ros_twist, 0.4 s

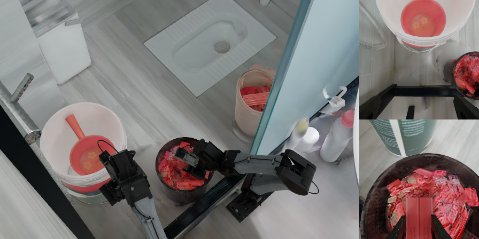R 248 -100 253, 59 33 -74, 53 -85 5, 32. L 273 167 506, 48 1 -87, 1 -100 0, 92. Camera -224 349 1874, 35 -31 -89, -66 -75 0

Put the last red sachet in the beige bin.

right_twist: {linear: {x: 0.001, y: 0.001, z: -0.002}, angular: {x: -0.01, y: 0.00, z: 0.00}}
right_gripper: {position: 0.021}
left_twist: {linear: {x: 0.000, y: 0.000, z: 0.000}, angular: {x: 0.00, y: 0.00, z: 0.00}}
left_gripper: {position: 0.092}
